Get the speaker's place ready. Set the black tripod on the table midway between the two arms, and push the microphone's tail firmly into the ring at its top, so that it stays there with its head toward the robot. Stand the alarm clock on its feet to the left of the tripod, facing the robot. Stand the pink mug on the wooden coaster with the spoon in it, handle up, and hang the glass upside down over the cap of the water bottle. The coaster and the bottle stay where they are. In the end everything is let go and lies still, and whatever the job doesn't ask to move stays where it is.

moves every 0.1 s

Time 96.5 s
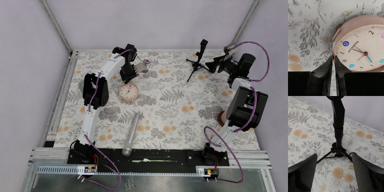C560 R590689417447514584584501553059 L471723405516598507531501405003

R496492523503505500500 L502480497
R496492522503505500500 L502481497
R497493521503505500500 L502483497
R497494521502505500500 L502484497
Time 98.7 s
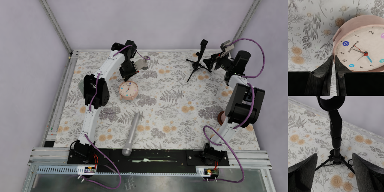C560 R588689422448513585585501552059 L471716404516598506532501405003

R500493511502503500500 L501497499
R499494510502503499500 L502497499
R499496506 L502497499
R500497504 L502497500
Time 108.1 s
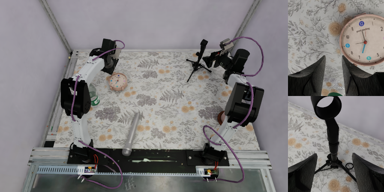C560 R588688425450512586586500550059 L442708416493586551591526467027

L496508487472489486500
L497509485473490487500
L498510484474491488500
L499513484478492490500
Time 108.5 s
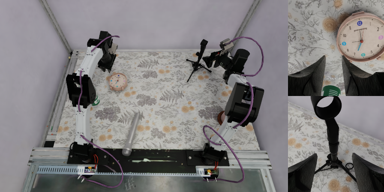C560 R588688425450512586586500550059 L442709418500595532596509472027

L499515483482494492500
L500512484486496495500
L500509488491497496500
L500507495495498497500
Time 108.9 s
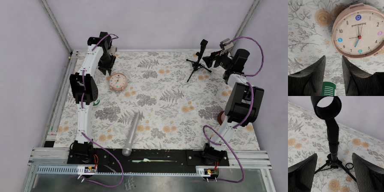C560 R588688425450512586586500550059 L442713415503598520597502475027

L499508497497498498500
L498509498498498499500
L498511499
L497511499
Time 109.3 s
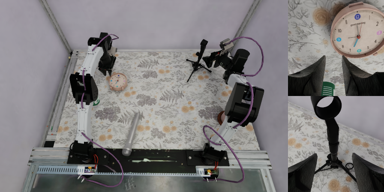C560 R588688425450512586586500550059 L442714415503598518597501476027

L497508500
L498506500
L498506500
L497506500
L497506500
L497506500
L497506500
L497505500
L497505500
L497506500
L497505500
L497505500
L498514501
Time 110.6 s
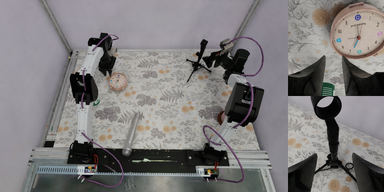C560 R588688425450512586586500550059 L442715415503598519597501476027

L498521502
L498524503
L498521504
L498517507
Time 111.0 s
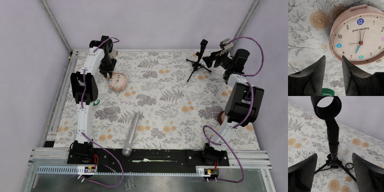C560 R588688425450512586586500550059 L442720415503599517597501476027

L498517505
L498514504
L498514504
L498514503
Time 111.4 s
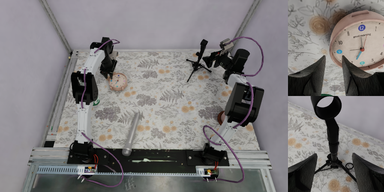C560 R588688425450512586586500550059 L442723416503598518597501476027

L498515502
L498516501
L498515501
L498512501
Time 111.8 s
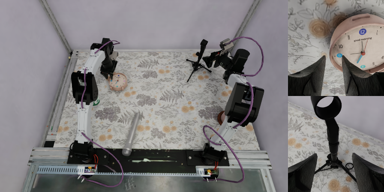C560 R588688425450512586586500550059 L443724416504598519597501476027

L498511500
L498511499
L497511498
L497511498
L497511498
L498510498
L498510498
L497510498
L497510498
L497511498
L497511498
L497510498
L497510498
L497510498
L497510498
L497510498
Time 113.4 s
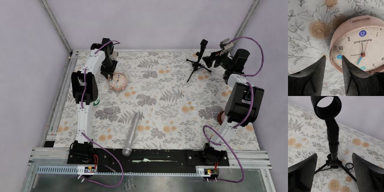C560 R588688425450512586586500550059 L443725417504598519597501476027

L498509498
L498507499
L499504499
L499504499
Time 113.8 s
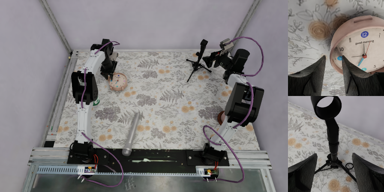C560 R588688425450512586586500550059 L442726416504598518597500477027

L499504499
L499504499
L499504499
L499504500
L499504499
L499504499
L499504499
L499504499
L499504500499500500473
L499504500499500500473
L498491500499500501484
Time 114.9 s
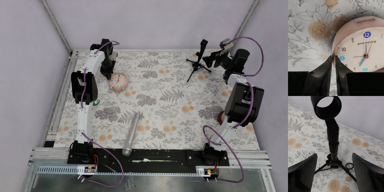C560 R588688425450512586586500550059 L442726417505598518597499477005

L498477499
L498469498
L498463497
L498464495
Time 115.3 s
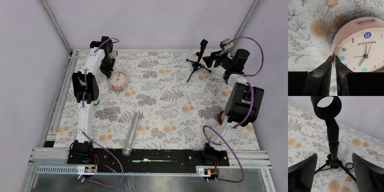C560 R588688425450512586586500550059 L442723417505598517597499477005

L497469495
L497478494
L497485494
L498487496
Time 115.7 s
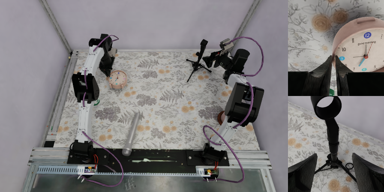C560 R588688425450512586586500550059 L442718416504599516597499477005

L498487498
L498486500
L498485501
L498485501
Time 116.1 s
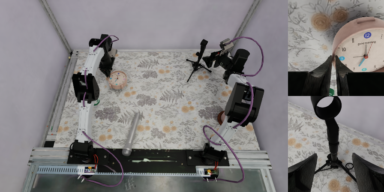C560 R588688425450512586586500550059 L442719416504599515597499477005

L498485501503501500496
L498485501503501500496
L499485501503501500496
L499485501503501500496
L499485501503501500496
L499485500503501500496
L499485501503501500496
L499485501503501500496
L499485500503501500496
L499485500
L499485501
L499485500
L504480501511499501496
L509475502519497502496
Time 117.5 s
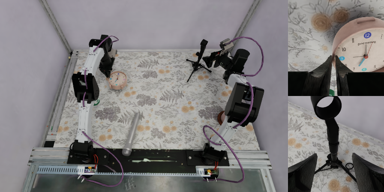C560 R588688425450512586586500550059 L441721414504599514598500478005

L514467504527496503496
L519450517537495502496
L525443528543496502496
L524446529543495501496
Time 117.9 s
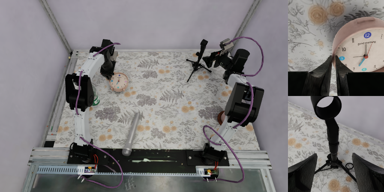C560 R588688425450512586586500550059 L445716411500594533598506481005

L521453527541494502496
L519456525540493502496
L518454526541492502496
L519449526542492501496
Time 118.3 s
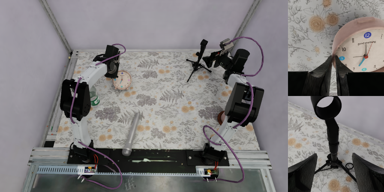C560 R588688425450512586586500550059 L450714411495583556598514486005

L519443527544492500496
L519440527544491499496
L514440526545491499496
L511441525545490499496
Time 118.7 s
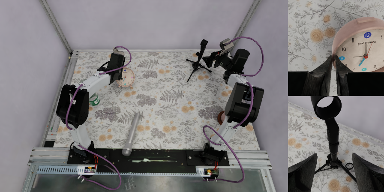C560 R588688425450512586586500550059 L455711412491565576598520494005

L499447523545490499496
L490449522546490499496
L477453521547491498496
L469454520548491498496
